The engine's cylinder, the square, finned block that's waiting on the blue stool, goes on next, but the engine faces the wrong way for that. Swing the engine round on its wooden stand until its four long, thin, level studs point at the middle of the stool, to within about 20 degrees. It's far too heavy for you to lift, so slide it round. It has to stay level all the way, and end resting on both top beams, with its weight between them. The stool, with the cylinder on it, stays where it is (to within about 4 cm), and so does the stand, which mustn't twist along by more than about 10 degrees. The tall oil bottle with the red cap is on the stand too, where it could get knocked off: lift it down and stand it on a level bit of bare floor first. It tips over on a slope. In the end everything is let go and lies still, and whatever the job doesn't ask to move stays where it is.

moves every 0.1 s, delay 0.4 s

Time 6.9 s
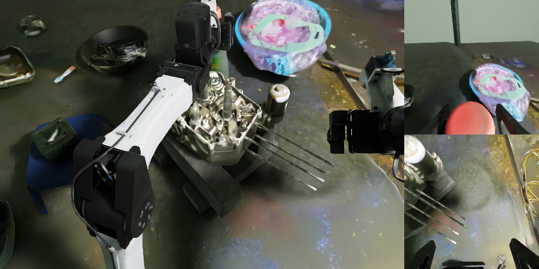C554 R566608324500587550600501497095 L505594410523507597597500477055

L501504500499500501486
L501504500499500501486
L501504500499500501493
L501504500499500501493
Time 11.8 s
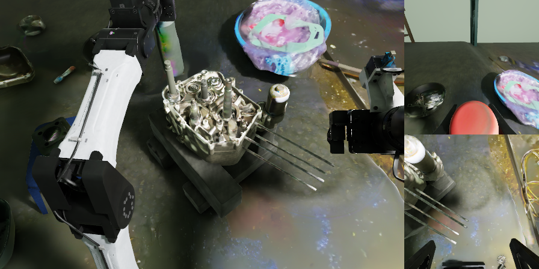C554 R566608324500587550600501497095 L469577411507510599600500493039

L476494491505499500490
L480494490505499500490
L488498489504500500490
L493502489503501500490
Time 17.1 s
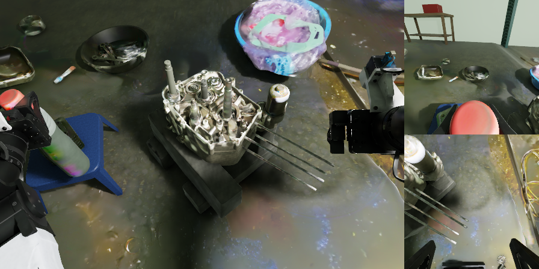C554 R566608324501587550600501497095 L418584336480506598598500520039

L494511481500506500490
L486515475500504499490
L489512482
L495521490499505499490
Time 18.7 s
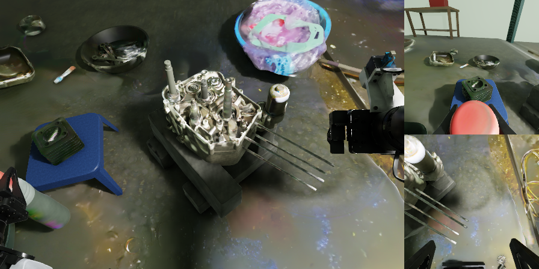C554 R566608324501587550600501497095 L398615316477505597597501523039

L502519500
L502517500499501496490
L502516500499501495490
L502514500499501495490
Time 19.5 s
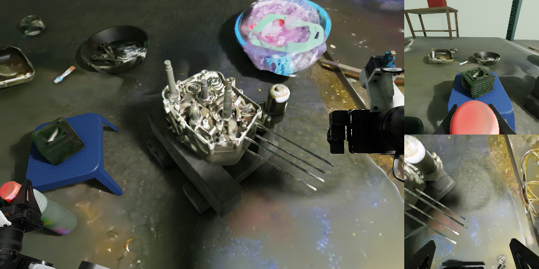C554 R566608324501587550600501497095 L398626316477504597597502523039

L503517500499501494490
L503515500499501494490
L503511500499501494490
L502509500499501494490
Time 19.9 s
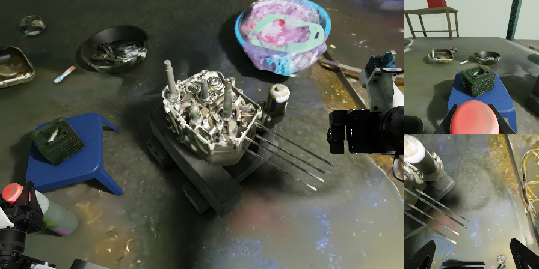C554 R566608324501587550600501497095 L398628316477504597597503523039

L502508500499501494490
L502509500499501493490
L502510500499501493490
L502509500499501493490
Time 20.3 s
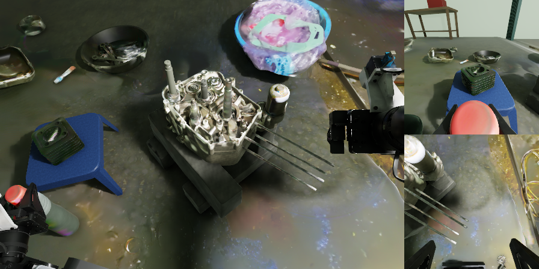C554 R566608324501587550600501497095 L398630316477504597597504523039

L502508500499500494490
L501506500499500495490
L501504500499500496490
L501502500
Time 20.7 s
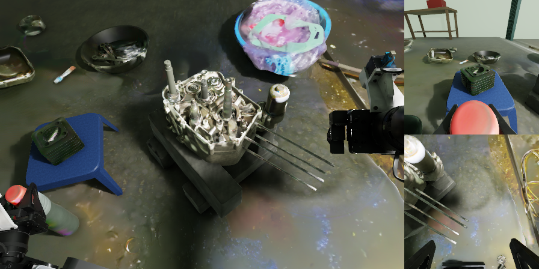C554 R566608324501587550600501497095 L398630316478504597598502522039

hold
hold
L500500500500500499527
L500501500500500499527
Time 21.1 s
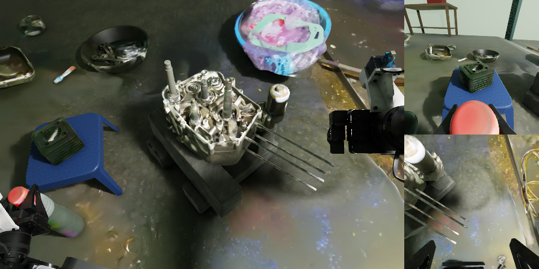C554 R566608324501587550600501497095 L399632316478505597598499522038

L500501500500500499518
L499502500
L499502500
L499502500
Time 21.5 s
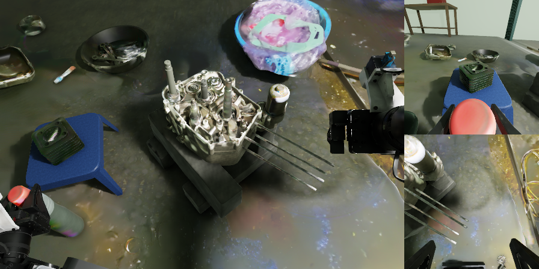C554 R566608324501587550600501497095 L399631316478505597598499522054

L499502500
L499502500
L499502500
L499502500
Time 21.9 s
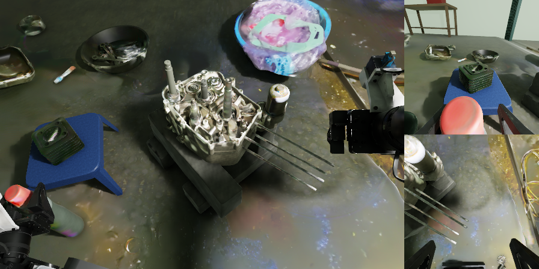C554 R566608324501587550600501497095 L399631316478505598598499522064

hold
hold
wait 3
R498502499499496496460 L500489499
R496504498499491492460 L500477499
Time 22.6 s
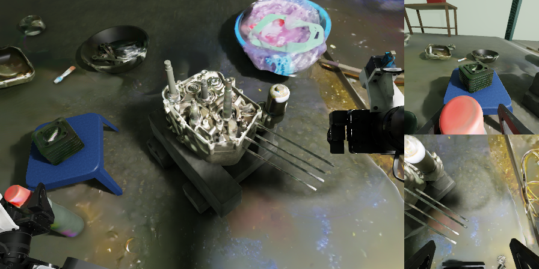C554 R566608324501587550600501497095 L399632316479505598598498522064

R495505496498488489460 L501463498
R496504496499487487473 L503455498
R498499496500489488481 L505466498
R499499496500490488495 L517478505498505496500
R498499497500490489500 L528487511497508494500
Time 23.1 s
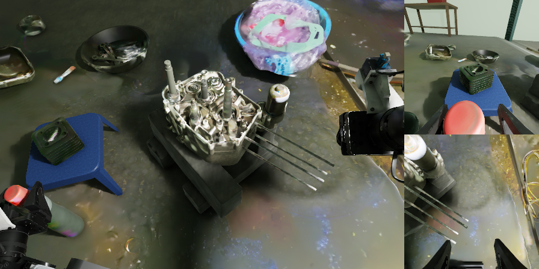C554 R565610324501588548600498503048 L398626316478505597598500522064

R498501497500490489500 L534488514496509495500
R498501497500490489500 L540487517497511498500
R498501497500489489500 L540490517497510499500
R498500497500489489500 L539494517496509499500
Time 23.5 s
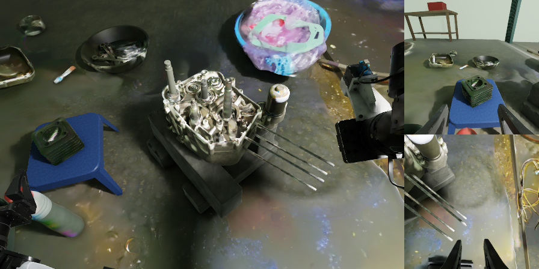C554 R563611323504588547598488514029 L400614317480504598598500520064

R498500497500489488500 L538494517496509499500
R498500497500489488500 L537492517496508500500
R499500497500490488500 L535493517497508500500
R499500497500490489500 L535493517497507501500
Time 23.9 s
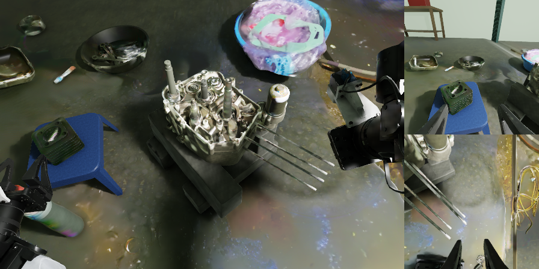C554 R562612322507588546595480524029 L414610323495506600600499505064

R499500497500490489500 L535492517497507501500
R499501497500490489500 L535490516497506501500
R499501497501490489500 L534489516498506502500
R499500497501489488500 L534490516498506501500
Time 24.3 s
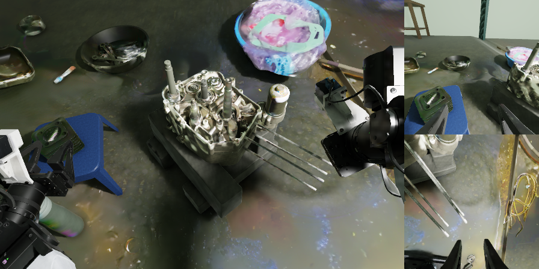C554 R561613322510588546589472535029 L427607329508509599600498492064

R499500497501490488500 L533490516498506501500
R499499498500490488500 L532491519497506501500
R499500498500490489500 L531492520497505501500
R499500498500490489500 L530493521498505501500
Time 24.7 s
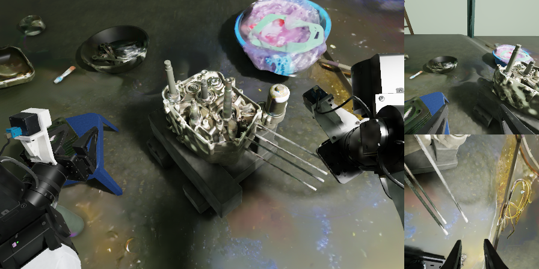C554 R560615321513588546582465544029 L440604336520511597598499480064

R499501497500490489500 L528498525498504500500
R499500497500490488500 L526499529499503500500
R499500497500490489500 L523499531501502501500
R499501498500490489500 L522496533503501501500
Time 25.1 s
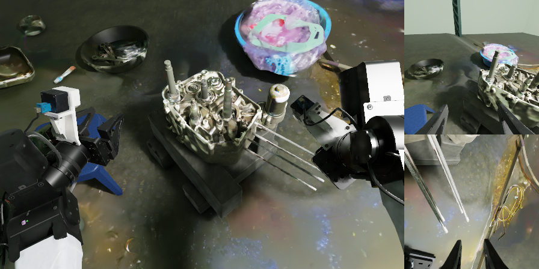C554 R559615320516587547575458552029 L451601341531514594595499469064

R500501498500490489500 L521493534505501502500
R500501499500491489500 L520490533506501501500
R501500499501493491500 L512489525506500501500
R503504503501495493500 L510488520506499501500
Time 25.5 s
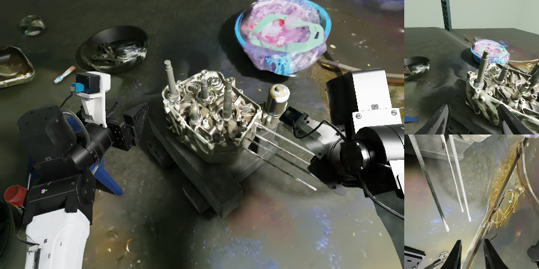C554 R557617319519586548563452561029 L462605351539519590592495461064

R505507506501497495500 L510487518507499501500
R506509508501498496500 L512488517506500501500
R506507508502499497500 L510490516505500501500
R506506508502499498500 L507490513505500501500
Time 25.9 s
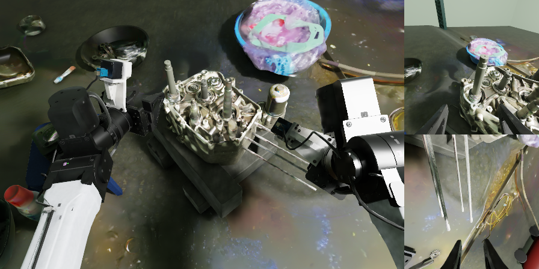C554 R557618319521585548554448566029 L468607360542520589591496458064

R505504507502499498500 L506489511505500500500
R504503506 L507490510505500500500
R502503505 L507490510505500500500
R503504505 L507491510505500501500
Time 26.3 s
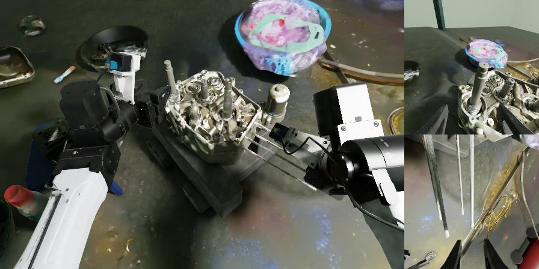C554 R557622321522585548551448568029 L471607364543519588590497457064

R502504504 L506490509504500501500
R502503503 L504490506504500501500
R501501502 L502490504504499500500
R501500502 L501491502504499500500
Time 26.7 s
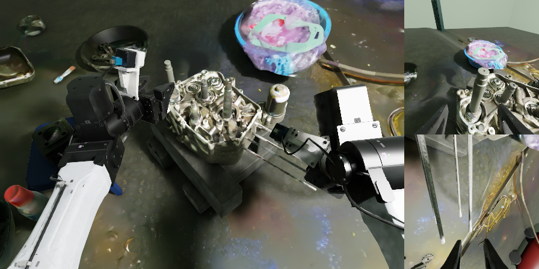C554 R558623322523584549550447568029 L473607367544519588589497455064

L501492502504499500500
L502493502504499501500
L502493502503499501500
L501495501
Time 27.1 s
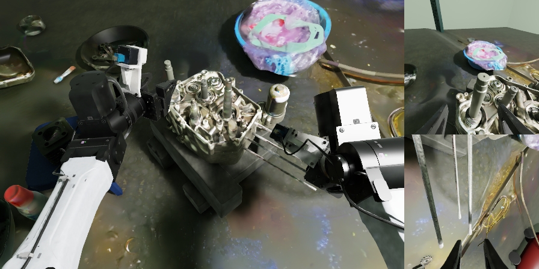C554 R558624323523584550550446568029 L473606368545518588589497455064

L500496501
L499496501
L500497500
L500498500
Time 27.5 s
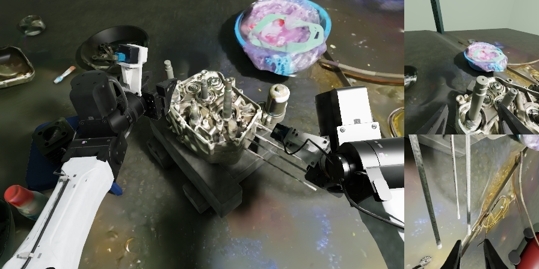C554 R559624323523584550550446567029 L474605368544517588589498455064

hold
hold
hold
hold
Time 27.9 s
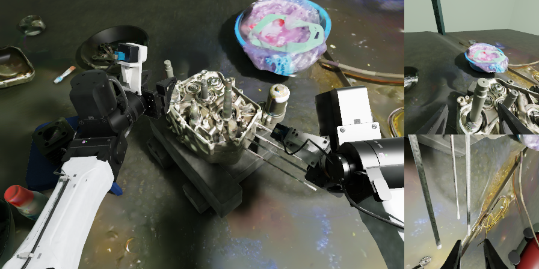C554 R559624323523584550550446567029 L474605369544516589590499456064

hold
R502506503 L506501504500501500493
R503512506500500499500 L510502508500501500493
R504516508 L513503511500501500486
R503514509 L511504512500500500488
R503510510 L508504510500499500492
R502505509 L504501507
R501504508 L503501506
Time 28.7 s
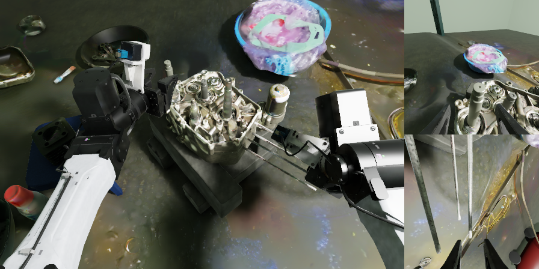C554 R560627324524584549550446568029 L476604370545516588589499455055

R501506508 L503500507
R502509507 L505502507
R502510507 L505503508
R501509507 L504503507
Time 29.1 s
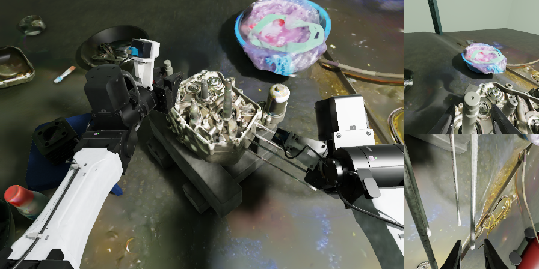C554 R561630326524583550550445567029 L479605372545516588589500454046

R500506506 L502502505
R500504505 L501501503
R500502503 L500501502
R500502503 L499502502
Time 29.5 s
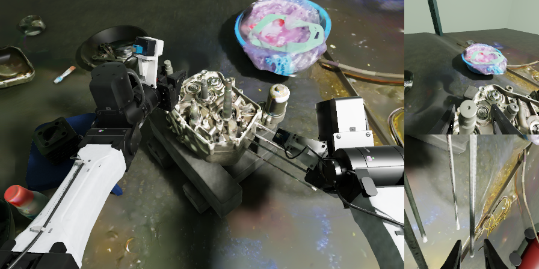C554 R561633327524583550550445567029 L481606374545516588589500454046

R500503502 L499502502
R500503502 L499501502
R500502501 L499502502
R499502501 L500502501
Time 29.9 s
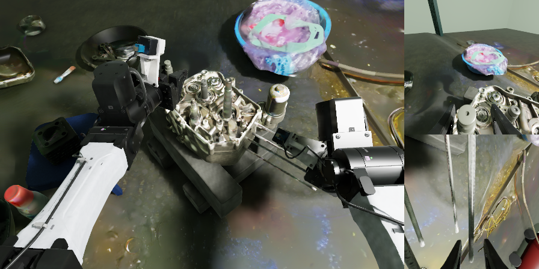C554 R561633327524583551550445567029 L481606375545516588589500454046

hold
hold
hold
R500500500501500500471 L500501500500500500460
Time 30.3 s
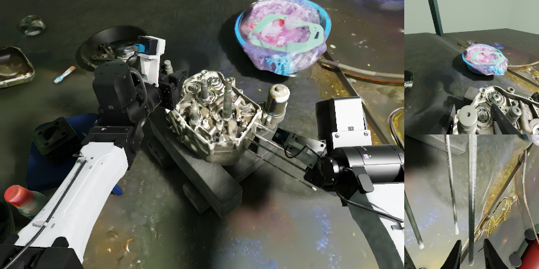C554 R561633328524583550550445567029 L481606375545516588589500455046

R500500500501500500471 L500500500500500500460
R500500500501499500489 L500501500500500500474
R500498501 L506501496498503496487
R500498501 L506501496497503495488
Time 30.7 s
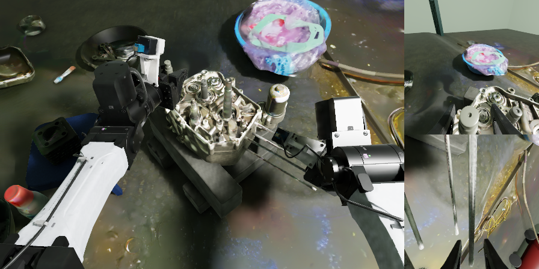C554 R561634328524583550550445567012 L481606376543516589590500456026

R501498501 L506501496497503495488
R501498501 L506501496497503495490
R501498501 L506501497497502495490
R501498501 L506501497497502495490
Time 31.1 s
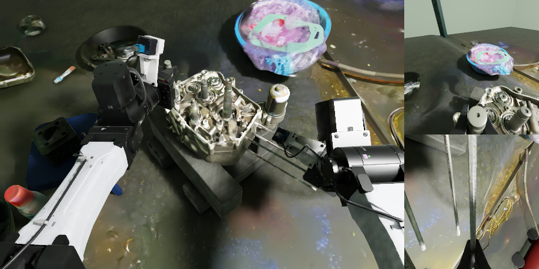C554 R561634328523583550552446566005 L479606376541515590590505458013

R501498501 L505501497497502495490
R501498501 L505501497497502495490
R501498501 L505501497497502495490
R500498501 L505501497497502495490
R500498501 L505501497497502495490
R500498501 L505501497497502495490
R500498501 L505501497497502495490
R500498501 L505501497497502495490
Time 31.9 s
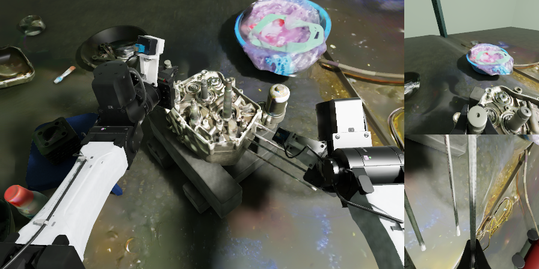C554 R561634328523583550552446566005 L479606376541515590590505458013

R500498501 L505501497497502495490
R500498501 L505501497497502495490
R500498501 L504501497497502495490
R500498501 L504501497497502495490
R500498500 L504501497497502495490
R498501497501498496496 L507503499498503496490
R495503494502497494496 L509504501498504497490
R493506491503496493496 L511506503498504498490
R490508488502496492496 L514508505499505498490
R486511484500495493496 L517509507499506499490
R483514479498495495496 L520511509499507500490
R483514479495495498495 L520511509499508500490
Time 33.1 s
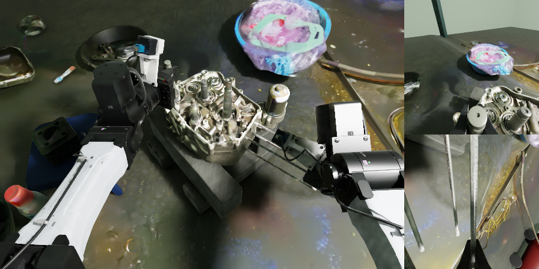C554 R561634328526580554549441564006 L479606376541515590590505458013

R482514479493495502495 L521511510500508500490
R481515478491495506495 L522510510500509500490
R481516477490495507495 L523510509500509500490
R480516476490495508495 L524510510500510501490
